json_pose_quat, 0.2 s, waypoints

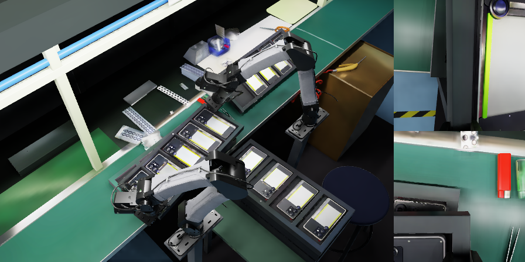R 328 -81 104, 42 4 -91, 12 -99 1, 16. L 137 402 103, 28 -21 -94, 13 -96 26, 18. Camera -356 670 1236, 44 -43 -79, -70 -71 -1
{"right": {"position": [0.328, -0.081, 0.104], "rotation": [0.006, -0.975, -0.059, -0.216], "gripper": 0.016}, "left": {"position": [0.137, 0.402, 0.103], "rotation": [0.121, 0.980, 0.082, 0.132], "gripper": 0.018}}

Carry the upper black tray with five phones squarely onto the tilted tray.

{"right": {"position": [0.331, -0.095, 0.121], "rotation": [0.006, -0.974, -0.058, -0.217], "gripper": 0.000}, "left": {"position": [0.146, 0.391, 0.119], "rotation": [0.123, 0.980, 0.077, 0.135], "gripper": 0.000}}
